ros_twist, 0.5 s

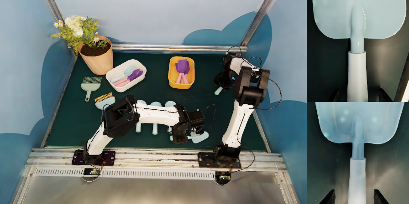R 439 -400 24, 10 -10 -99, -65 -76 1, 50. L 107 -116 16, 0 -13 -99, -100 -8 1, 48. Camera -189 27 820, 54 -1 -84, 2 -100 2

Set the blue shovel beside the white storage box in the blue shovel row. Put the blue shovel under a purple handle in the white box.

right_twist: {linear: {x: -0.003, y: 0.000, z: -0.034}, angular: {x: 0.00, y: 0.00, z: 0.01}}
right_gripper: {position: 0.047}
left_twist: {linear: {x: 0.000, y: 0.001, z: -0.032}, angular: {x: 0.02, y: 0.00, z: 0.00}}
left_gripper: {position: 0.046}
